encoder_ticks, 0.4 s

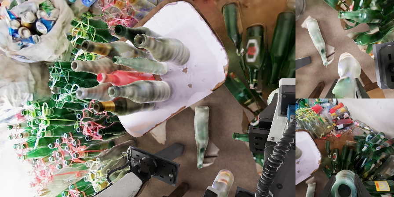R joints 7 65 65 -41 -1 -1, 332 -153 259, 75 12 -65, 16 -99 0, 30. L joints -111 92 47 -49 -24 -103, -15 -36 20, 41 -7 -91, -15 -99 1, 26. Camera 346 -132 694, -13 49 -86, 16 -85 -50
2130,2782,2788,1583,2031,2034,30,788,3099,2583,1485,1775,871,26

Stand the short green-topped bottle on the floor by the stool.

2130,2782,2788,1583,2031,2034,25,725,3213,2535,1641,1781,843,0
